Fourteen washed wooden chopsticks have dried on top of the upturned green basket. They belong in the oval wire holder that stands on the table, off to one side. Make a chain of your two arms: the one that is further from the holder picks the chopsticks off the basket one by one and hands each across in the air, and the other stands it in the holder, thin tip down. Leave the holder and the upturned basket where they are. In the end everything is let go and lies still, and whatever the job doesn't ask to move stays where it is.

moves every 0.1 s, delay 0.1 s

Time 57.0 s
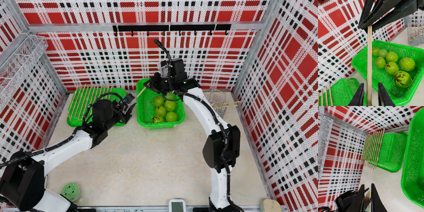C550 R480646404420543542555580522008 L467659390550525583573538444020

R510497502502501498493 L495491492499498500500
R516495501503501497493 L490481485498497499500
R529490501506502493493 L479489496491490498500
R543484501508504491493 L469495510487484496500
R560474500511506487493 L464509524481479496500
R571462497515507485493 L458525531477476497500
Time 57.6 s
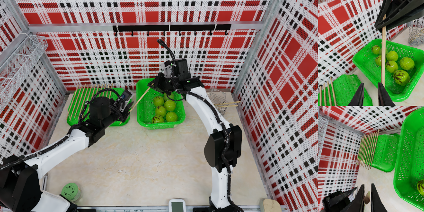C550 R487648406424547544560577522008 L463656391546528584578533446020

R577451495519506483493 L459537532473476497500
R579447493521506481493 L459542530472476497500
R578451492521505480493 L459539528473476497500
R577459491519505479493 L459535527474476497500
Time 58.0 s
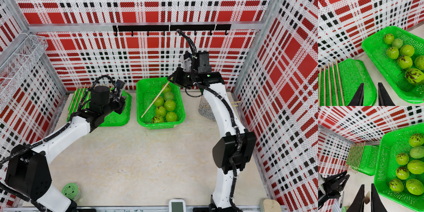C550 R510639409435550558573564526008 L452663403529546584589519459020

R577465491517506479493 L459534525474476497500
R577468491517506478493 L459535524473476497500
R577469490517506478493 L459537522473476497500
R577469490518505478493 L459539519472476498500
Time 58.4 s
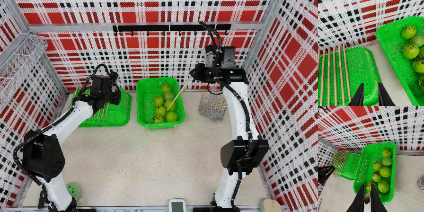C550 R536633411450552570585545527008 L441670416514562577597507477020

R576469490519505478493 L461541515474478499500
R574470491519505478493 L463542511476481499500
R563472491518504479493 L466545506480485500500
R554476493517503481493 L468545505484489501500
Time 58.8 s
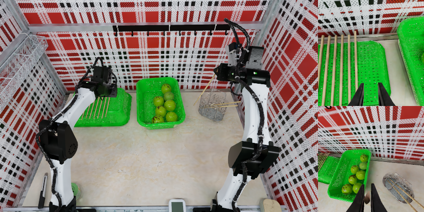C550 R562629411466550580594525524008 L431679427503575566600500495020

R538480495514501484493 L474541503488493502500
R528480495512500487493 L480533503492496502500
R514478495510499491493 L488521500495497501500
R505479494508498494493 L494510498497499501500
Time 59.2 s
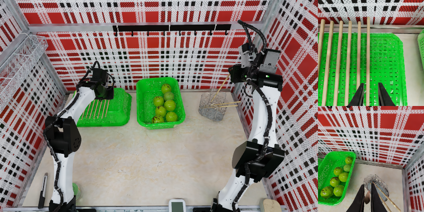C550 R575628411476546585597511522008 L423690429499582558600500502020

R500482493507498496493 L497504498
R499483493506498497493 L497504498
R499483492505499498493 L497504498
R499480492505499498493 L497504498
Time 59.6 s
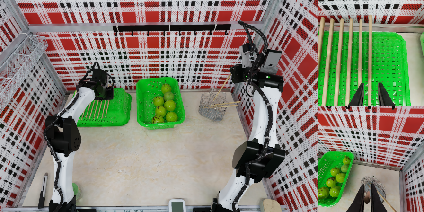C550 R576628411476545586597508523008 L423691430498582557600500503020

R499481492505499498493 L497504498
R499485494504500498493 L497504498
R499490497503500499493 L498504498
R500496500 L498503498
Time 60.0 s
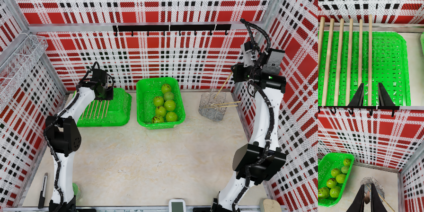C550 R576624409476542588597505524008 L423691429498582557600500503020

R500501502 L499502498
R501503502
R501503502
R501503502
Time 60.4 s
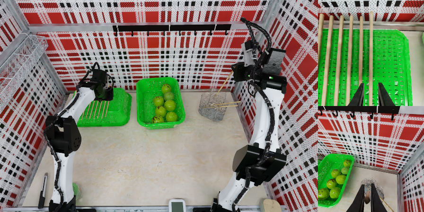C550 R576623409476541588597505524008 L422692429498583556600500503020

R501503502
R501503502
R501503502
R501503502
R501503502
R501504502
R501504502
R500505501
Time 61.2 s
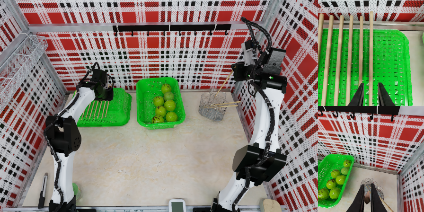C550 R576622409476540588597504524008 L422692429498583556600500503020

R500504501
R500502500
R500502500
R500512504502500502493 L500504504
R500522508504501503493 L499509508
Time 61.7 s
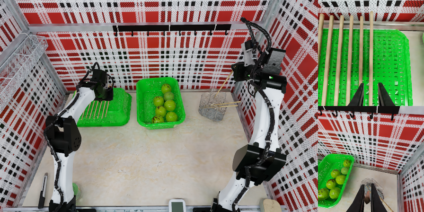C550 R576623410476541588597504524008 L422692429498583556600501503020

R499537512504501506493 L500514511
R498534514507500506493 L500518513
R496525516509500505493 L500517513
R495519517509499504493 L500514514
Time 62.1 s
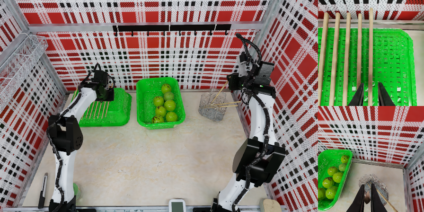C550 R577643414475544586597513522008 L422696431498584554600501503020

R495515516508499504493 L500508513
R496520517505498504493 L500505512
R495527516502498504493 L499505509
R494532515499498504493 L499504507
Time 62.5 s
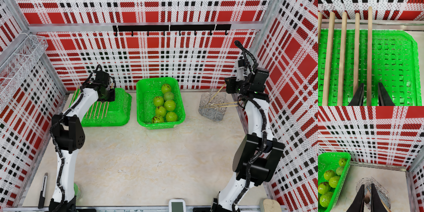C550 R578650418474539589597515521008 L423699433498584555600501503020

R493528511499498504493 L499504505
R492522509500498503493 L499504505
R492514505500498502523 L499504504501500500480
R493509503500498502523 L499504504501501500480
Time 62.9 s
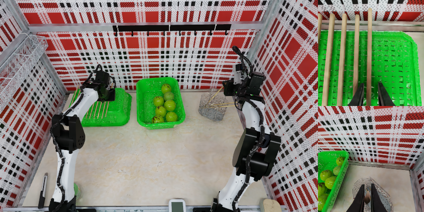C550 R578658422473539588596518521010 L423699434498583555600501503013

R492505501500498501518 L499504503500501500494
R492503500 L499504502
R492504500 L499504502
R492505500 L500504500
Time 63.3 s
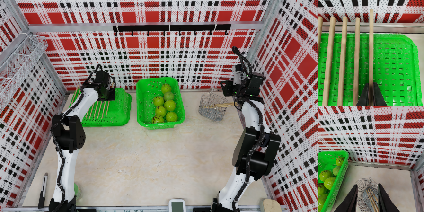C550 R578659422473539588596518521030 L423699435498583556600501503006

R494490497 L500493499501500499496
R497474494499498502500 L500482498503500499496
R478467488494496506500 L507466491508504500496
R457462483491494509500 L515449483514507501496
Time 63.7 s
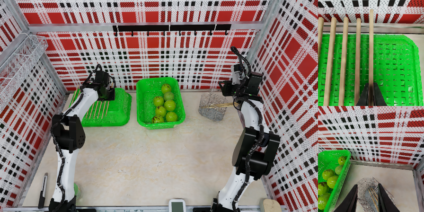C550 R576658422471539587595520523030 L422699435498582557600501503006

R436471477486491513500 L528442470519514502496
R424477472483489515500 L539434467525518503496
R425476469483490515500 L550429468530522502496
R429475468483491515500 L553428471533524502496
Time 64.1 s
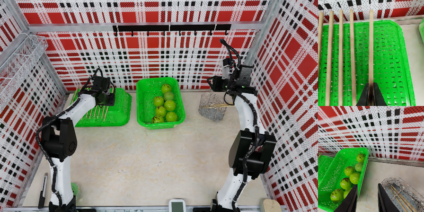C550 R556652419457546578589534530030 L427694423501578563600505492006

R430474468483492515500 L550432472533524501496
R430473468483492515500 L548435470532524501496
R430474469483492516500 L548436468531524501496
R431478471482492516500 L550436465531524501496
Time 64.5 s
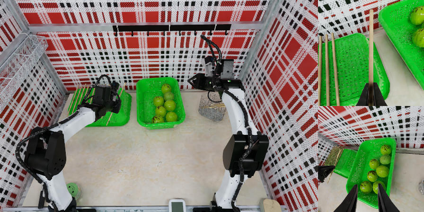C550 R531647412442550564580551533030 L441684412515562577595513470006

R432483473480492516500 L550436463531524501496
R432488475479492515500 L549437461531524501496
R438493478479492514500 L544441462529523501496
R443495479480493513500 L540444463527521500496
